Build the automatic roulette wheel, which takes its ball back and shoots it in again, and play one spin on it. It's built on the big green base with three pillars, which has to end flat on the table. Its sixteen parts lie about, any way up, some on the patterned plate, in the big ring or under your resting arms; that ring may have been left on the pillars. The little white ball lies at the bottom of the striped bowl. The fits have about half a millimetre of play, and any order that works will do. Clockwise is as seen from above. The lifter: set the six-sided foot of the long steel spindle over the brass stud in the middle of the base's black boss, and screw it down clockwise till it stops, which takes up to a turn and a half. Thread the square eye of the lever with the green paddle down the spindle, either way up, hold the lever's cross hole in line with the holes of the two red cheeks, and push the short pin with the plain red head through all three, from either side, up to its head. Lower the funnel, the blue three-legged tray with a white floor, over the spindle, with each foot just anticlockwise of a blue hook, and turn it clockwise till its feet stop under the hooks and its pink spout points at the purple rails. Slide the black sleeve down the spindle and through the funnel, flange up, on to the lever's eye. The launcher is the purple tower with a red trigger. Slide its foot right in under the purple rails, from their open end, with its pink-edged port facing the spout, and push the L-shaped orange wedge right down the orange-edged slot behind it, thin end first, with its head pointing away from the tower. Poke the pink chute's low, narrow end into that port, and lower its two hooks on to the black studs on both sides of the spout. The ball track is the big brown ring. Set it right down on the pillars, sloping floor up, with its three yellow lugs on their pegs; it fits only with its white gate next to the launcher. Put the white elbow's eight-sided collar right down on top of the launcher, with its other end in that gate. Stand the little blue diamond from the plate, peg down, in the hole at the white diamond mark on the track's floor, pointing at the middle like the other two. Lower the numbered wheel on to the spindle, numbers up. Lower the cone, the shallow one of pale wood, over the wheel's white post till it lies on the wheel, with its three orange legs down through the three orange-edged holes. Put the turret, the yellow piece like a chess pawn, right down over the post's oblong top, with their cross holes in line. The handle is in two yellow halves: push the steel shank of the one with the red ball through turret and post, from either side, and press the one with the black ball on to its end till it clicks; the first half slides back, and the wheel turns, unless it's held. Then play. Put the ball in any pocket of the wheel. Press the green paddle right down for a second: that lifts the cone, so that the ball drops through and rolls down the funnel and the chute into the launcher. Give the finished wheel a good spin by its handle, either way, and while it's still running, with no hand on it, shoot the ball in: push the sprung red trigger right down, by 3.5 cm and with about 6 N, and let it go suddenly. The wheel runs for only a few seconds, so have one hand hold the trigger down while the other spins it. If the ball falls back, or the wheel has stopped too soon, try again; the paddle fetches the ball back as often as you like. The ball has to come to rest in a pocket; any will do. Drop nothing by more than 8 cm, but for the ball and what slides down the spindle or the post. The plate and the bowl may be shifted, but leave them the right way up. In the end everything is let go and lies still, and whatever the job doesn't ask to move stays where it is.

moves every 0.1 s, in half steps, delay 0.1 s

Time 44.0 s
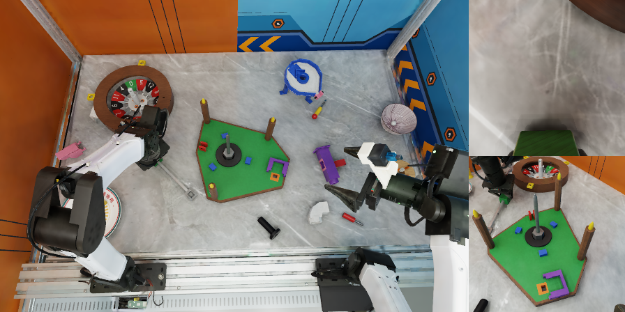C569 R555643298424542549553499585093 L435708330477595521569500573034

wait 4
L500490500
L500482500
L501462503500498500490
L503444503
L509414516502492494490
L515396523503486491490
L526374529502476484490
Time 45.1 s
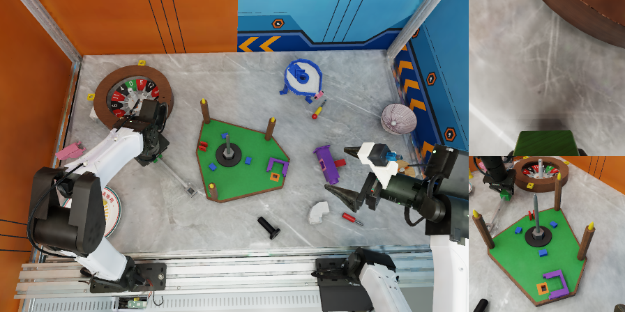C569 R555643298424542549553499585093 L436702332478595521568500573034

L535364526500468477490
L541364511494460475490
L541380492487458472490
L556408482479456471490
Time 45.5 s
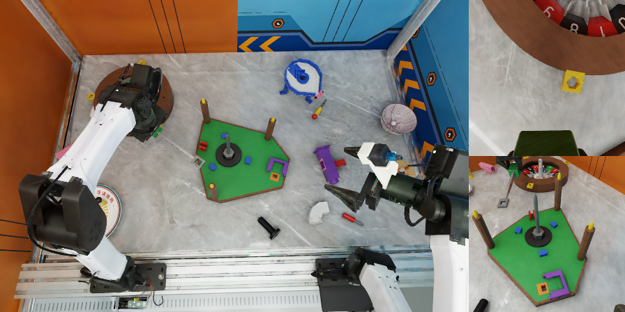C569 R555643298424542549553499585093 L440679343484595526556487581034

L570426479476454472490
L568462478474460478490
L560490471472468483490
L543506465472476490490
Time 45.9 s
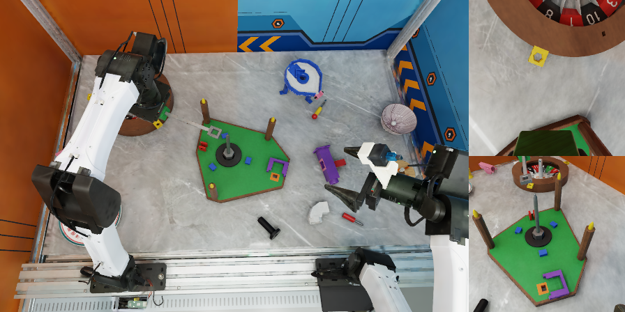C569 R555643298424542549553499585093 L449667347491597521538484591034

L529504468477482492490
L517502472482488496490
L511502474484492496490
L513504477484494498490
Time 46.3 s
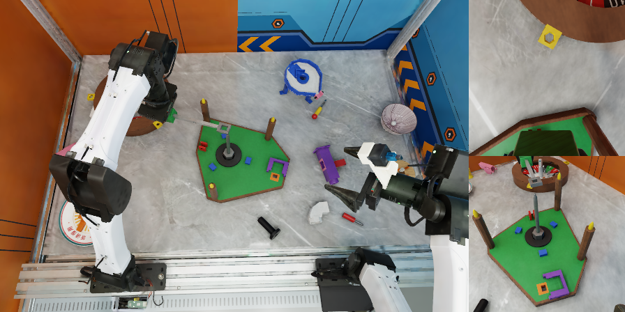C569 R555643298424542549553499585093 L453670346492599511531492595034

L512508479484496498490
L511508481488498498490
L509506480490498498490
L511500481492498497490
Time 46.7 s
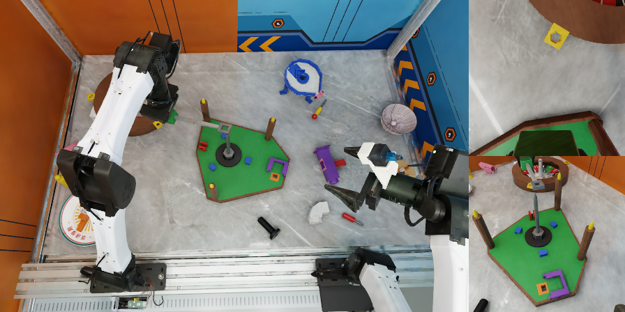C569 R555643298424542549553499585093 L453672346491599507530496595034

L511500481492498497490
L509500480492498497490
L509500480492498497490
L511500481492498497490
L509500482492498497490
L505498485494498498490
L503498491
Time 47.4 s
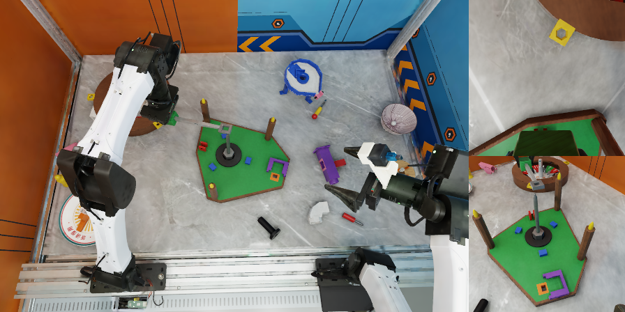C569 R555643298424542549553499585093 L453672344492600504529498596034

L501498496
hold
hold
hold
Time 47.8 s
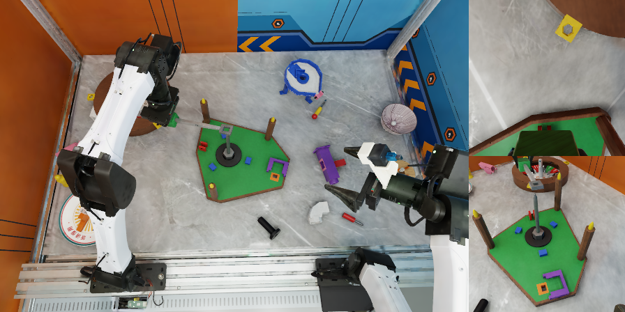C569 R555643298424542549553499585093 L454672343493600502528500596034

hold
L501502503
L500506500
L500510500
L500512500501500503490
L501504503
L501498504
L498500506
